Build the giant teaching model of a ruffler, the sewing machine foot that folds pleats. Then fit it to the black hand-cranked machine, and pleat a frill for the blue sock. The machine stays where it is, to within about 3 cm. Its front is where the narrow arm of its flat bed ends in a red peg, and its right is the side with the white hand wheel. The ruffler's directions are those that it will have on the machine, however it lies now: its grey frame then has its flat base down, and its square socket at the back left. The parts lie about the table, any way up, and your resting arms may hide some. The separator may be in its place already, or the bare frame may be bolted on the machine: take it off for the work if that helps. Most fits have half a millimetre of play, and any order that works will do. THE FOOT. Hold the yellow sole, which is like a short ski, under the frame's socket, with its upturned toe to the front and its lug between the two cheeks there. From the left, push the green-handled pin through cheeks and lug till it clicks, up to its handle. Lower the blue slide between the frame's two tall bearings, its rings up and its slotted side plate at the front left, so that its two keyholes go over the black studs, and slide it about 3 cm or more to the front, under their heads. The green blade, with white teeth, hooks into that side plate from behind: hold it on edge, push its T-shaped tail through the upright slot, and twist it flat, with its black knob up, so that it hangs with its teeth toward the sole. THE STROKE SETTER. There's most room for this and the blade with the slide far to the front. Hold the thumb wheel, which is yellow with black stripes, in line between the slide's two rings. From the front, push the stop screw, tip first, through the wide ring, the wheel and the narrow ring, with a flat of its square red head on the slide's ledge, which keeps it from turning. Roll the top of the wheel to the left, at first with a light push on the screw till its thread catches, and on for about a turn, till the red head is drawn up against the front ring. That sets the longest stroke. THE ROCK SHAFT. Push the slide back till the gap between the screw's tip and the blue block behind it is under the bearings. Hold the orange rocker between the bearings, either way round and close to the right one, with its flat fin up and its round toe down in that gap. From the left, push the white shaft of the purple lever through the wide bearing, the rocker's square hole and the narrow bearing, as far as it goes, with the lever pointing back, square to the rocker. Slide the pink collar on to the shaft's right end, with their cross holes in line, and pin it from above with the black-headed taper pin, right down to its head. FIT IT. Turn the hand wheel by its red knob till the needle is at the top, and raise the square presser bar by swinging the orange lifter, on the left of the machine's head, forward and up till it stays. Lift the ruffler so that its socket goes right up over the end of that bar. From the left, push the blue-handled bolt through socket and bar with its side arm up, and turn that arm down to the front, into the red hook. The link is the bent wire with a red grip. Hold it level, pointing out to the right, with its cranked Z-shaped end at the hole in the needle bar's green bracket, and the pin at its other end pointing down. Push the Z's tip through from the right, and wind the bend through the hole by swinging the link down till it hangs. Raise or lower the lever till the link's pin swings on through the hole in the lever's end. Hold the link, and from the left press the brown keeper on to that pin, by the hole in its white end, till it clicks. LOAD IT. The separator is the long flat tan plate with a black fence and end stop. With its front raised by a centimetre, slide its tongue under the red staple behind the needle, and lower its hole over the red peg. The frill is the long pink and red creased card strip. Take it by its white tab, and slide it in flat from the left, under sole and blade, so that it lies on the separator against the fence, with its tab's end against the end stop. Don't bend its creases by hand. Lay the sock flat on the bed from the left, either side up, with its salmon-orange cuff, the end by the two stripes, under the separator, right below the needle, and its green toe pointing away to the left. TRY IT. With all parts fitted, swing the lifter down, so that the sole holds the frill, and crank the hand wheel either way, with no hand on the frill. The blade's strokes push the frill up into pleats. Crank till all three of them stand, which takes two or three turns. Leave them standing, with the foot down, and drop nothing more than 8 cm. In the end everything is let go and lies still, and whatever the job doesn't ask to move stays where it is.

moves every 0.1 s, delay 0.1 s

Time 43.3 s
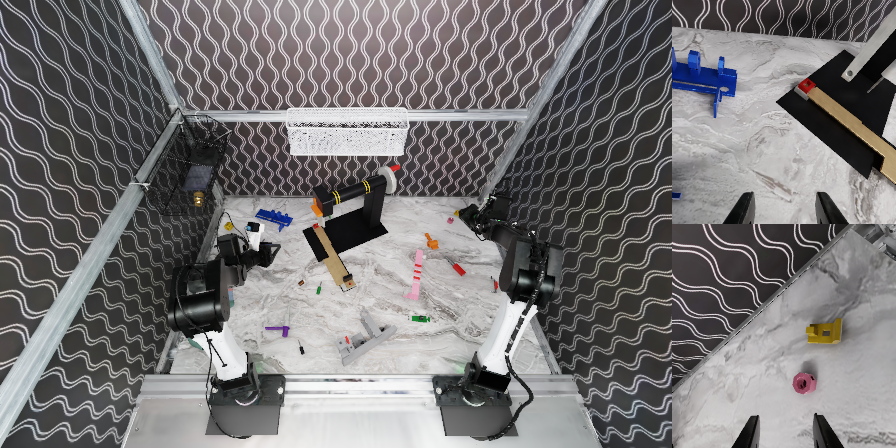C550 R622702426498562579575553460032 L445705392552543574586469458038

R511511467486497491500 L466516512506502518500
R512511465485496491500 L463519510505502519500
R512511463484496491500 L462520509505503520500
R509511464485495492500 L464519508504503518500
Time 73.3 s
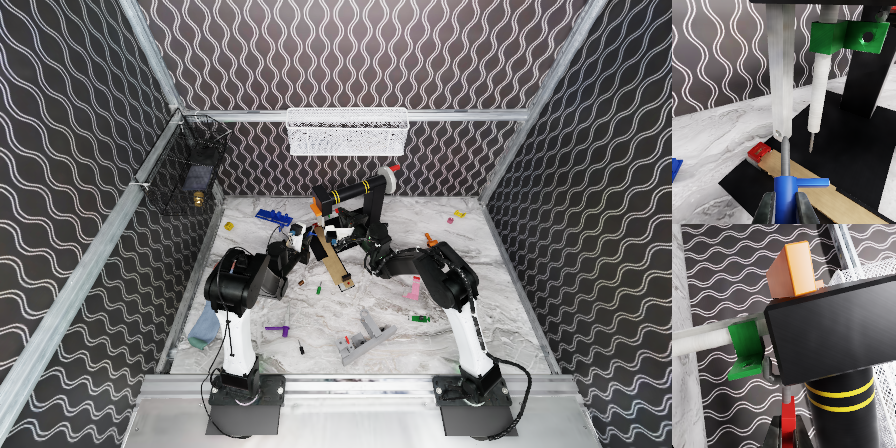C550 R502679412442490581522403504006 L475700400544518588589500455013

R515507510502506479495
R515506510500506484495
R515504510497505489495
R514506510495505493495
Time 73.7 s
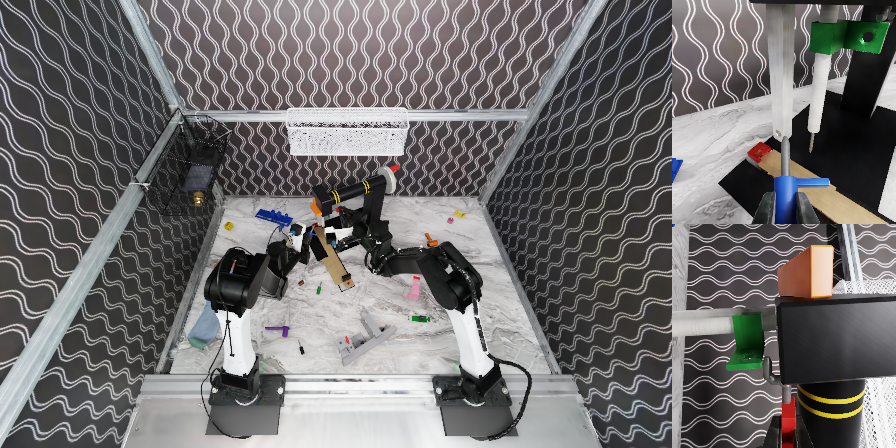C550 R503677412442492581506400494006 L475700400544518588589500455013

R514507510494505495495
R514507510494505497495
R514508510494505497495
R514507510493505498495
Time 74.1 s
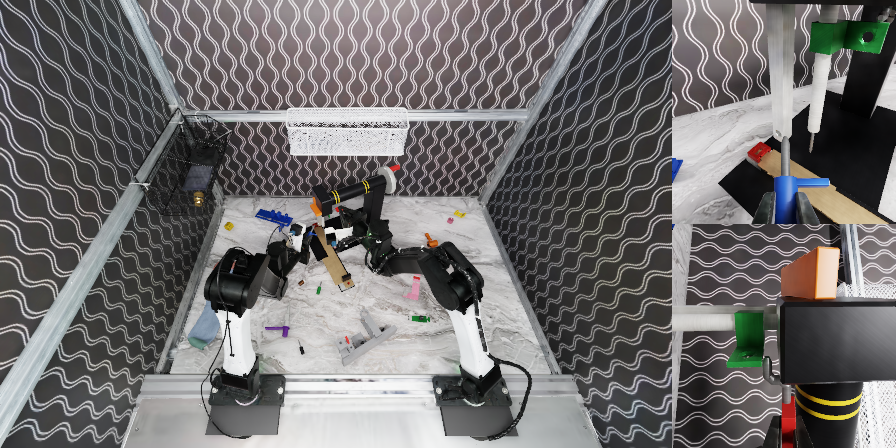C550 R503677412441493581502400493006 L475700400544518588589500455013

R514508510493505498495
R514508510493505498495
R513508510494505499495
R512508509495505499495
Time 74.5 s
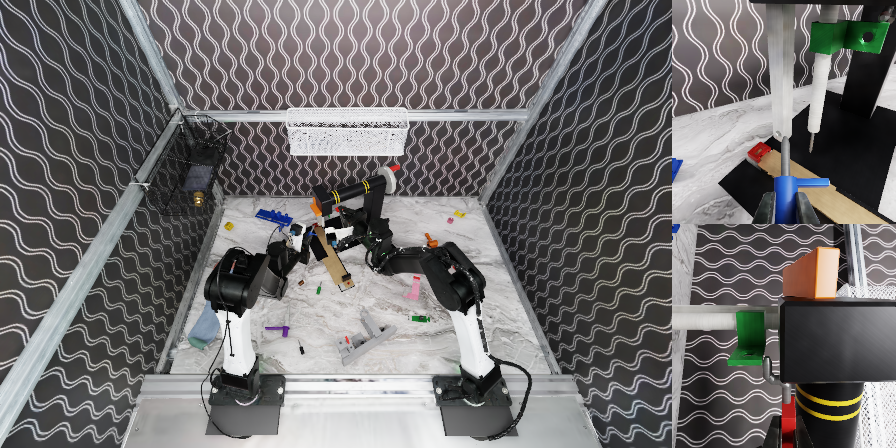C550 R503677412441495580501400495006 L475700400544518588589500455013

R510507508496505500495
R509507507497504500495
R508506506498504499495
R505500504501503501495
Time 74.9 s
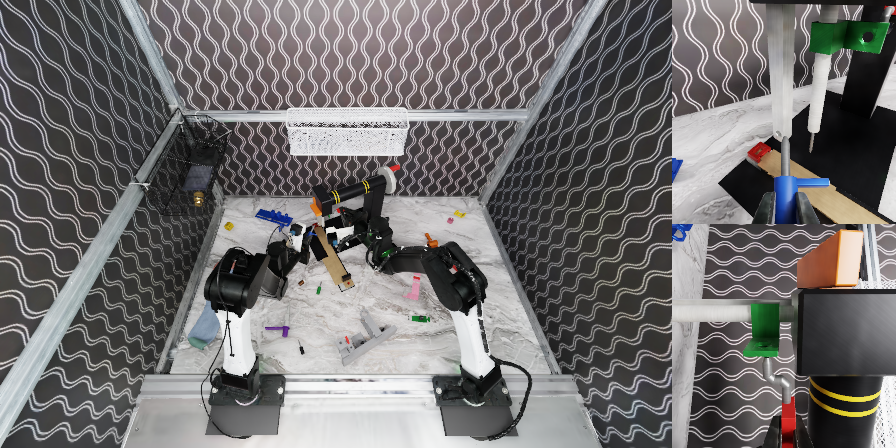C550 R504680413442501581499400500006 L475700400544518588589500455013

R503494502503502502495
R502492501504501502495
R501493501503501502495
R500493500503500502495
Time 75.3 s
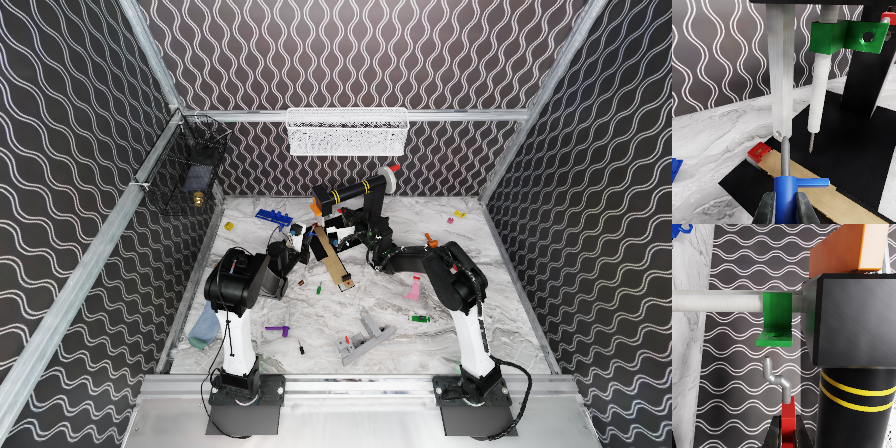C550 R505681414443502582498400502006 L475700400544518588589500455013

R500495500503500502495
R500496500
hold
R500502500
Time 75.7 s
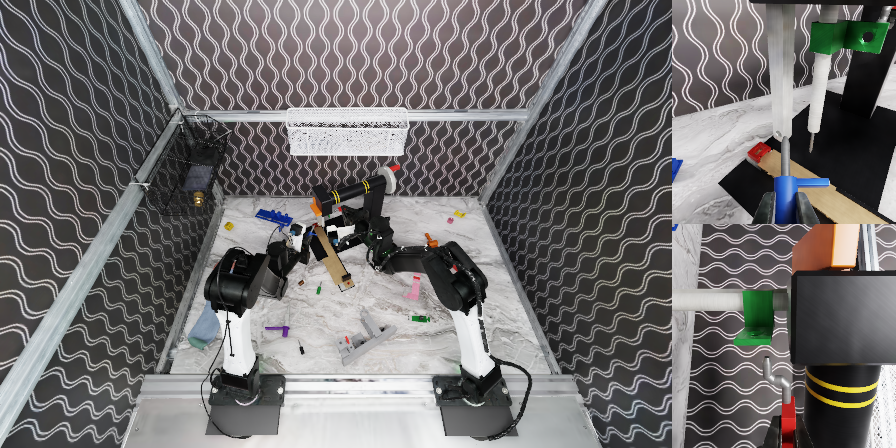C550 R505678414444498583500400498006 L475700400544518588589500455013

R500504500
R499505500
R499505500
R499505500
R499505500
R499505500
R498508500497500498495
R497510500496501497495
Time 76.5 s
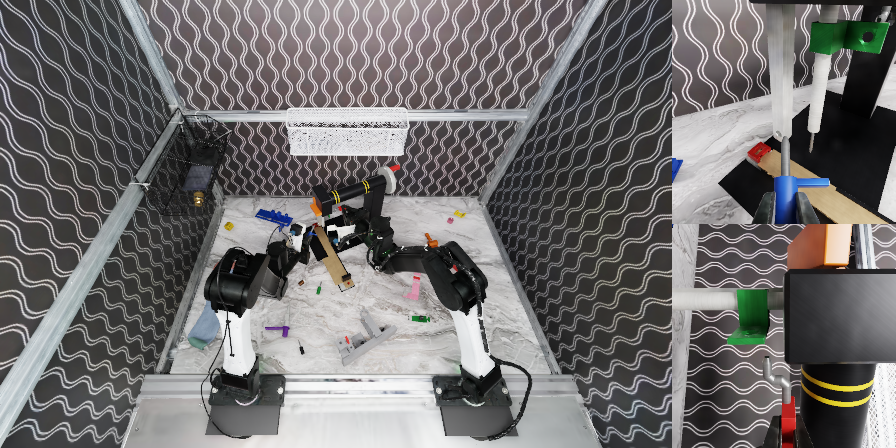C550 R505678414444498583501400498006 L475700400544518588589500455013

R496511500495501497495
R495507499496501497495
R494501500498501498495
R494499499
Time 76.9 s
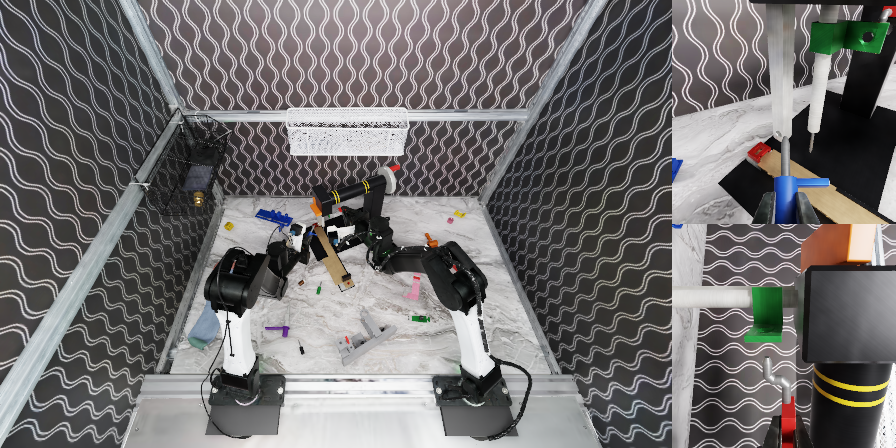C550 R505680414444501583499400500006 L475700400544518588589500455013

R493498499
R494498499
R494498499
R495498500
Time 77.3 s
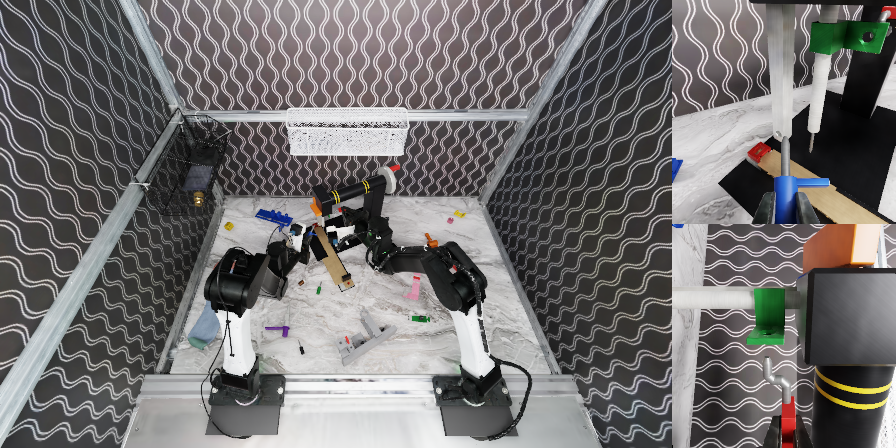C550 R505680414445501583499400500006 L475700400544518588589500455013

R495498500
R495498499
R497500499
hold
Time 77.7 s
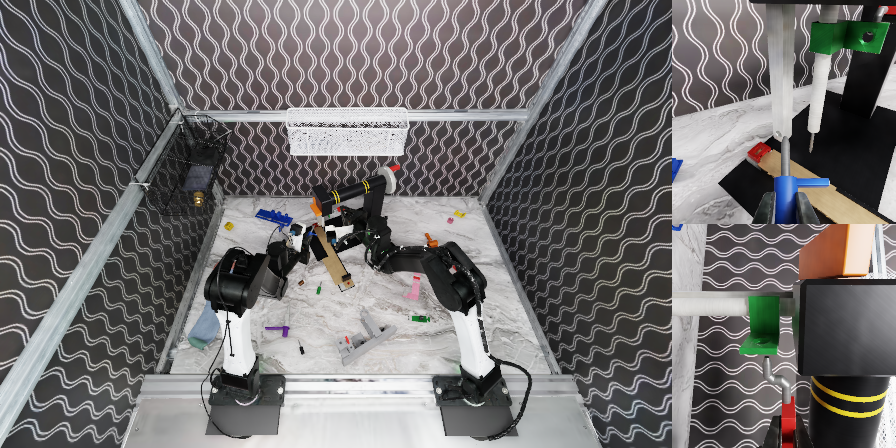C550 R504679414445501583499400501006 L475700400544518588589500455013

hold
hold
hold
R501498500
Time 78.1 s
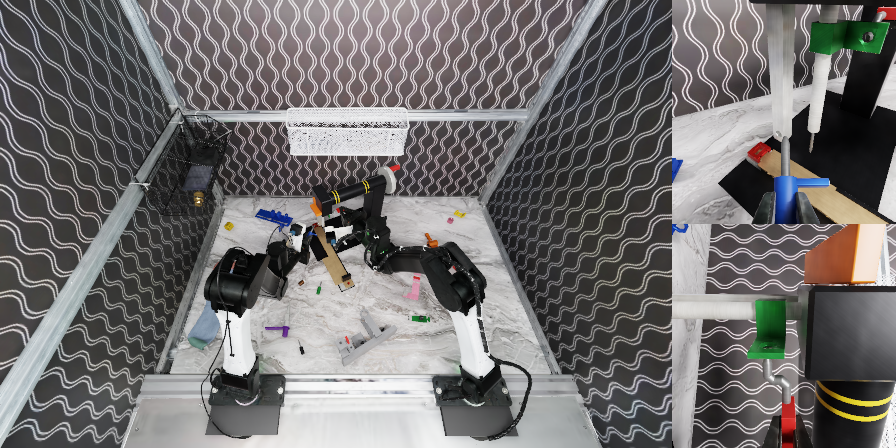C550 R504680414445502583498400501006 L475700400544518588589500455013

R501498500
R501498501
hold
R501498500
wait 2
R499499499
R497499498501500501495
R495499497
R493499497502500502495
R491499496502499502495
R490499495502499502495
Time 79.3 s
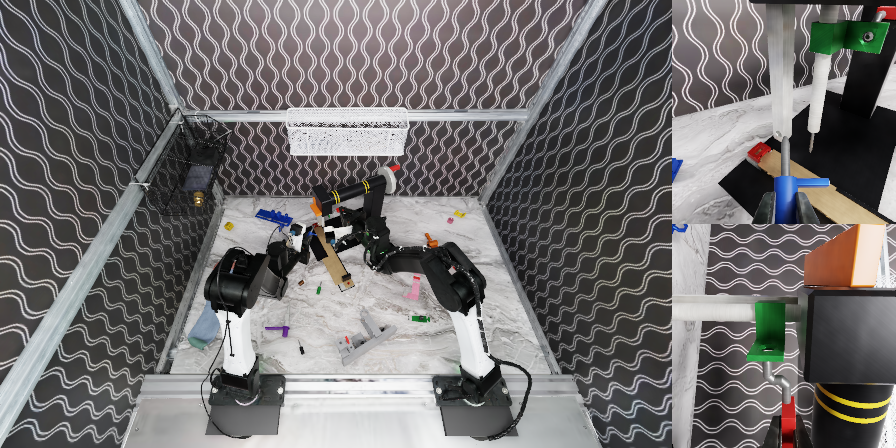C550 R503680414445502583498400501006 L475700400544518588589500455013

R493500497
R495500498
R497500499
R497500499
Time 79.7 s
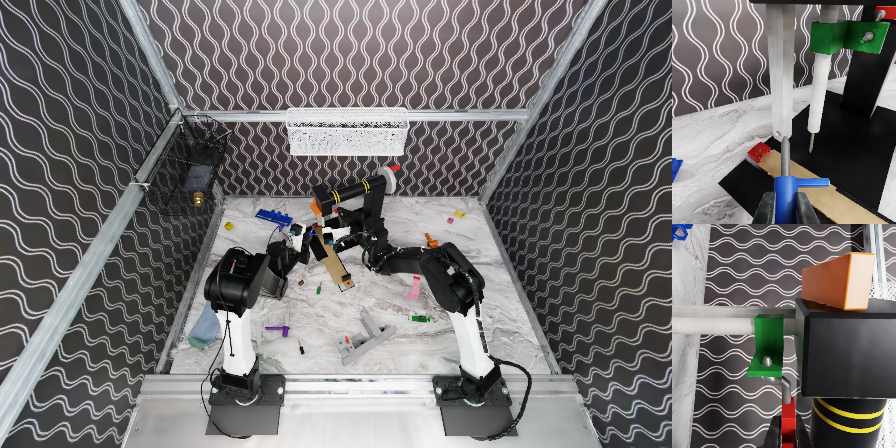C550 R502680413444501583498400500006 L475700400544518588589500455013

R497500499
R497500499
R498500499
R498500499
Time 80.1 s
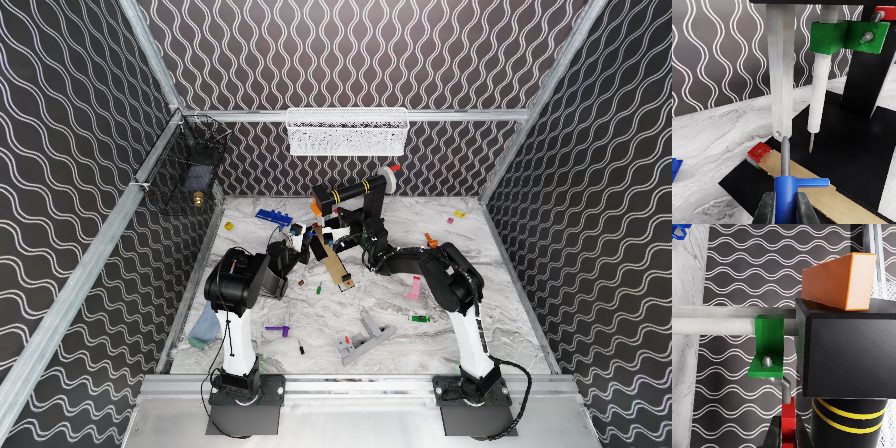C550 R501680413444501583499400500006 L475700400544518588589500455013

R498500499
R498500499
R498499499
R498500499
R498500499
R498500499
R498500499
R498500499
R498500499
R497500499
R496500498
R495499498500499505495
R495498498498499508495
R495498498496499513495
R495499498494498516495
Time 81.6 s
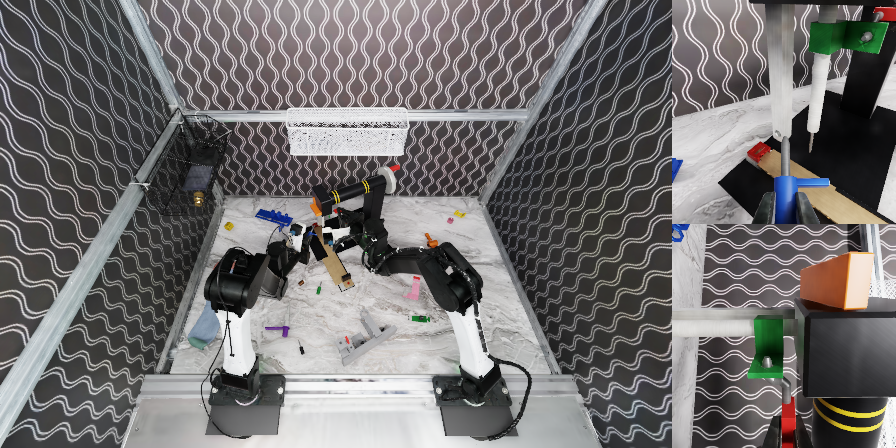C550 R501680413444500583502400501006 L475700400544518588589500455013

R496499498494498518495
R496500498493498519495
R497500497493499520495
R497500497493499520495
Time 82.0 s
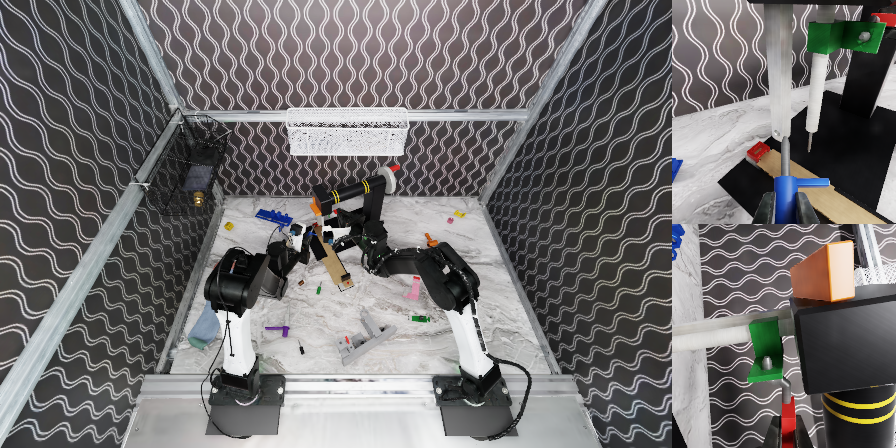C550 R501681413444498583514401506006 L475700400544518588589500455013

R497501497492499520495
R497501497492499520495
R497501496492499520495
R497501496492499520495
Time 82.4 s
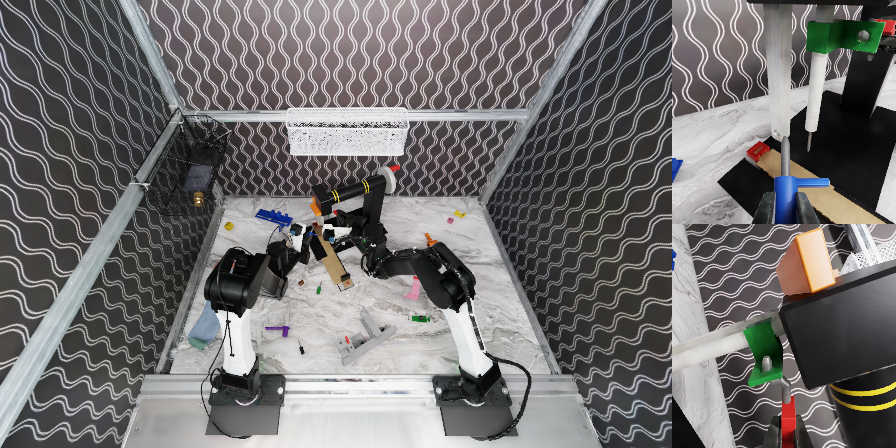C550 R501683413445494583532406515006 L475700400544518588589500455013

R496501496491499520495
R496501496491499520495
R495501496491499520495
R495501495491499521495
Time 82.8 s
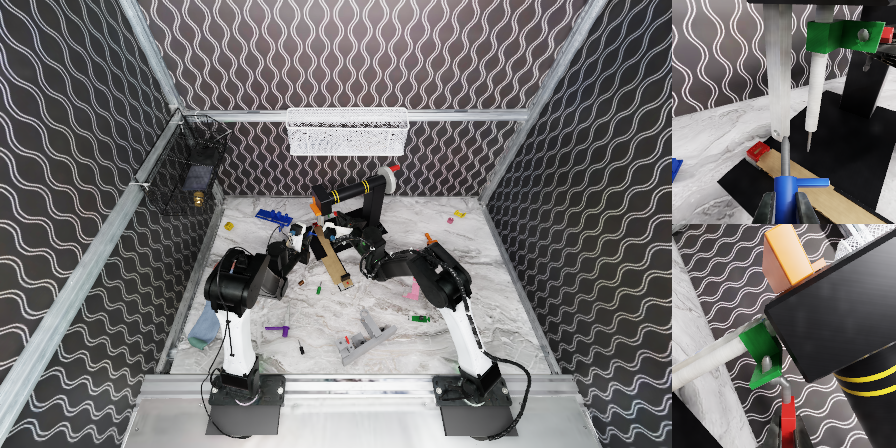C550 R501684413446492584546414521006 L475700400544518588589500455013

R495501496490498522495
R494502495489497524495
R493503495487497526495
R492503495486496528495
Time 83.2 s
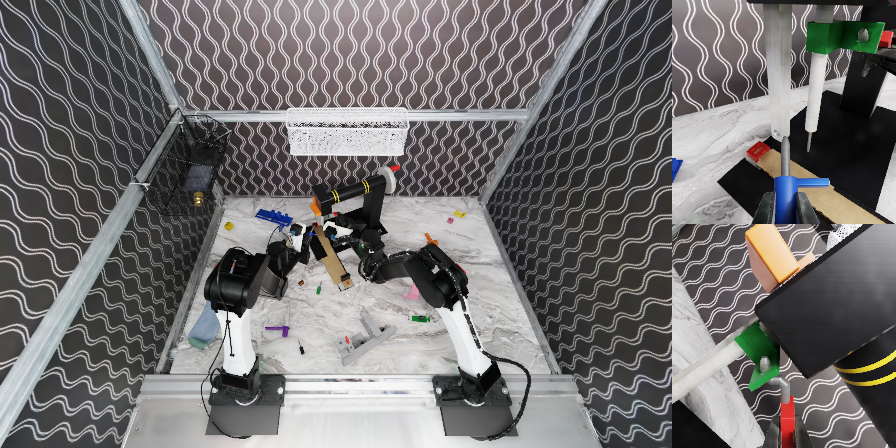C550 R500685413449489585554419523006 L475700400544518588589500455013

R491504495485496530495
R490505494484495531495
R489506494483495532494
R488507493482494533494
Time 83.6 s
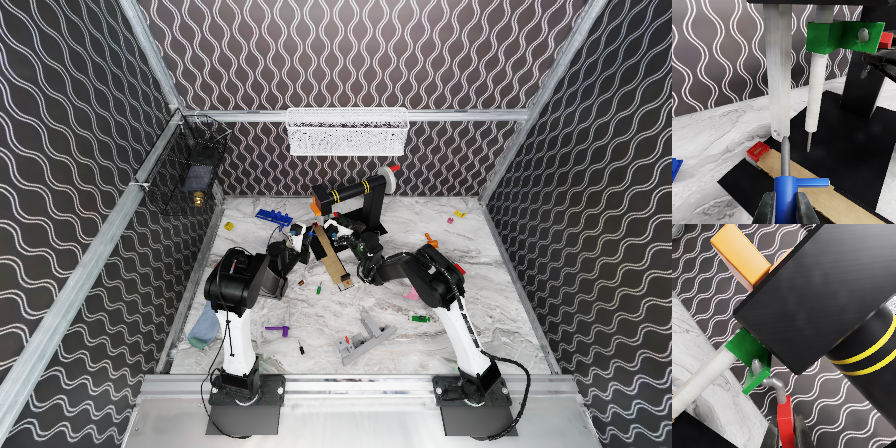C550 R500685413452486586565429525008 L475700400544518588589500455013

R488508493482494533493
R487509493482493533492
R486510492482493533492
R484511492481492533491
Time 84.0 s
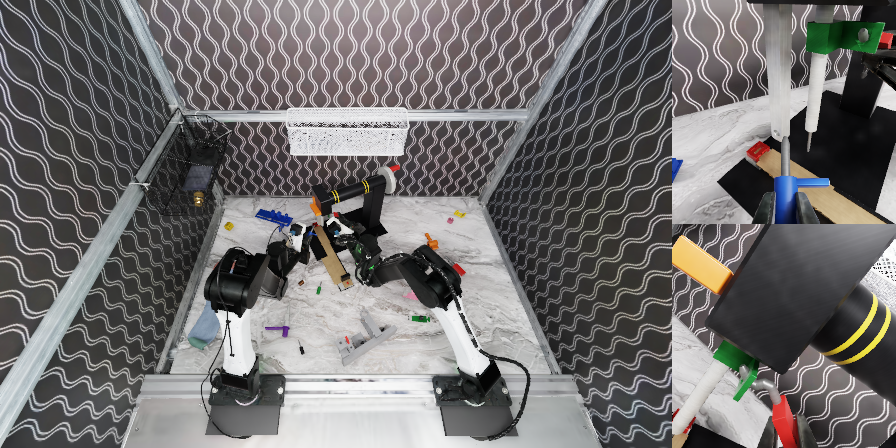C550 R500685413455484588575440528010 L475700400544518588589500455013

R483512491481492533490
R482512491481491534490
R480513490480491534490
R479513489480490534490
